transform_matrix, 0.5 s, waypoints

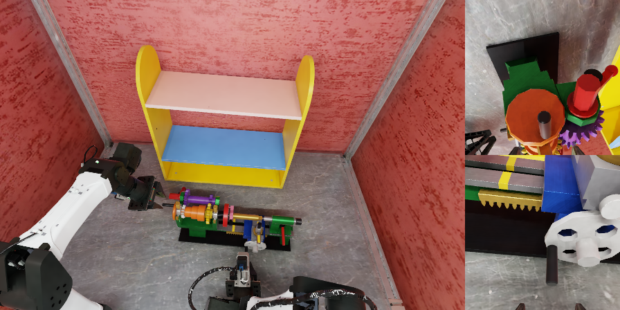R 194 -88 51, 92 -7 -39, -2 -99 14, 34. L 331 192 194, 19 -44 -88, 97 -7 24, 35. Camera -60 -33 882, 66 0 -75, 4 -100 3
right matrix: 0.400 -0.018 0.916 0.194 0.117 -0.991 -0.071 -0.088 0.909 0.136 -0.394 0.051; gripper: 0.034
left matrix: 0.168 0.968 0.189 0.331 0.896 -0.069 -0.439 0.192 -0.411 0.243 -0.878 0.194; gripper: 0.035

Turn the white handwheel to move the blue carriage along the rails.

right matrix: 0.381 -0.036 0.924 0.197 0.121 -0.989 -0.089 -0.091 0.917 0.146 -0.372 0.053
left matrix: 0.164 0.968 0.191 0.331 0.896 -0.065 -0.438 0.192 -0.412 0.243 -0.878 0.194
